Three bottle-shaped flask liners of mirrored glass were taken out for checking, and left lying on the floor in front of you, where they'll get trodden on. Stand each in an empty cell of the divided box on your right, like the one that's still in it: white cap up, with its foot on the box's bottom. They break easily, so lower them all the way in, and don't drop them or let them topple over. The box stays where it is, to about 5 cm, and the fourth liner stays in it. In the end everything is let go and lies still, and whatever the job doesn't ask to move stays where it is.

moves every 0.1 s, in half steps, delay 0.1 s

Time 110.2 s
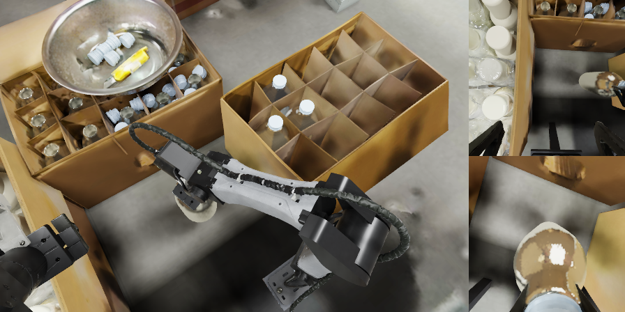C567 R475687310475594524562497578039 L426627267474588540582499557093

R478412524511492527500
R474414523511492527500
R474416523512494528500
R474416523512494528500
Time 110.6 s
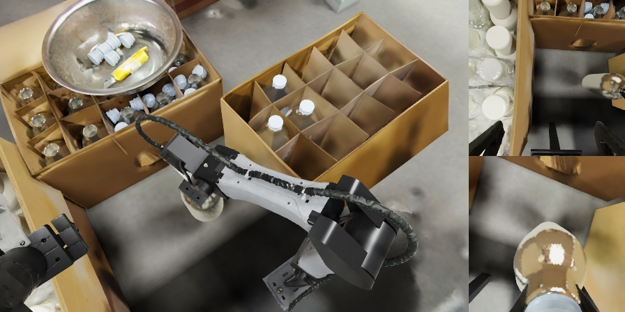C567 R478685311477595522562496578039 L426627267474588540582499557093

R477416523512494528500
R472420522512494528500
R468422522512494528500
R462424520514494529500
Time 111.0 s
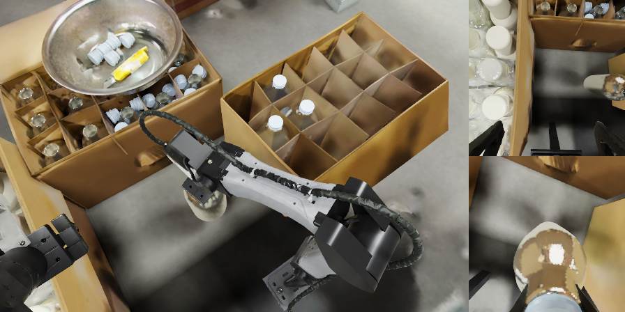C567 R481684312478595522562497578039 L426627267474588540582499557093

R459424520514494529500
R459426520514494529500
R458426522514494529500
R459426520514494529500
R459426520514494529500
R461428521514496529500
R461428521514496529500
R461428521514496529500
R461428521514496529500
R461428521514496529500
